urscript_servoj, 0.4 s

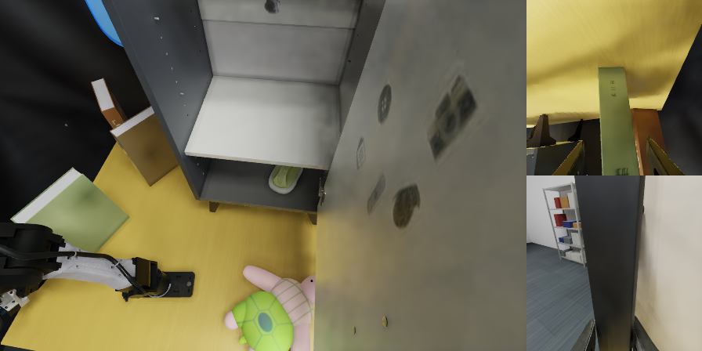R joints 175 44 79 -36 59 1, -149 -153 488, -45 89 -1, 89 45 0, 28. L joints 102 111 82 -88 35 -41, 38 583 111, 64 -24 -73, 43 90 8, 51. Camera -165 -6 834, 55 2 -84, 0 -100 -2
servoj([3.0483, 0.7759, 1.3760, -0.6218, 1.0253, 0.0180]) # right
rq_move(177) # right
servoj([1.7880, 1.9309, 1.4240, -1.5433, 0.6159, -0.7133]) # left
rq_move(114) # left

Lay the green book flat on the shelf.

servoj([3.0605, 0.7769, 1.3612, -0.6094, 1.0447, 0.0090]) # right
rq_move(255) # right
servoj([1.7638, 2.0323, 1.4350, -1.5657, 0.6357, -0.7333]) # left
rq_move(110) # left
